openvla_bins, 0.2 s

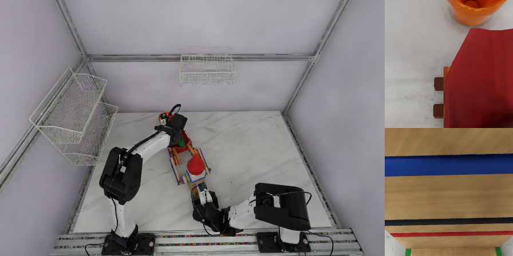R 36 313 869, -32 -27 91, 93 -29 24, 63. L -124 45 949, -25 3 97, 92 -30 25, 3. Camera 878, 0 -65 -76

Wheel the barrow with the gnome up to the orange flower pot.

127 125 131 128 128 130 59 127 125 130 128 128 128 0
